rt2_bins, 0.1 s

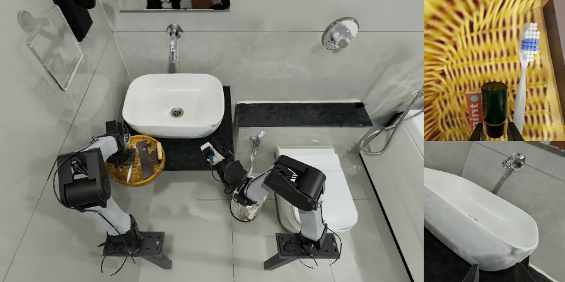R 333 39 165, 90 44 5, 38 -82 42, 34. L 323 405 33, 22 17 -96, 4 -99 -17, 24. Camera -151 20 905, 56 1 -83, 1 -100 -1

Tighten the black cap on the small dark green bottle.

0 128 128 128 128 128 128 162 128 128 128 129 128 128 196
